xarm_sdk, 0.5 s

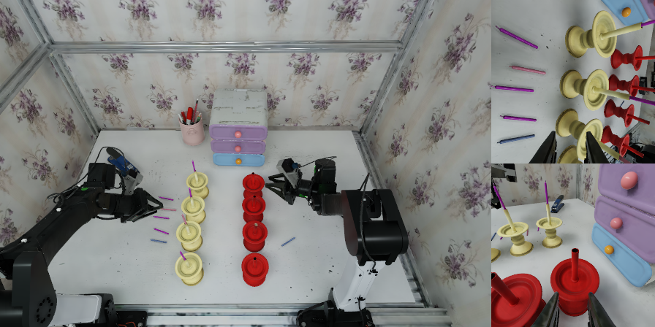R 394 -146 114, 40 88 -25, 91 -41 0, 29. L 295 208 119, 35 -60 -72, 10 -74 66, 29. Camera -139 -54 861, 63 -1 -77, -1 -100 1
right.set_servo_cartesian([393.5, -145.9, 114.2, -179.4, -75.6, 65.1])
right.set_gripper_position(258)
left.set_servo_cartesian([295.4, 207.8, 119.2, 137.3, -11.2, 18.3])
left.set_gripper_position(260)

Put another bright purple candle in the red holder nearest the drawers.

right.set_servo_cartesian([391.1, -145.7, 113.6, -176.4, -75.3, 62.4])
right.set_gripper_position(270)
left.set_servo_cartesian([341.1, 220.4, 107.5, 148.7, 5.4, 36.2])
left.set_gripper_position(270)
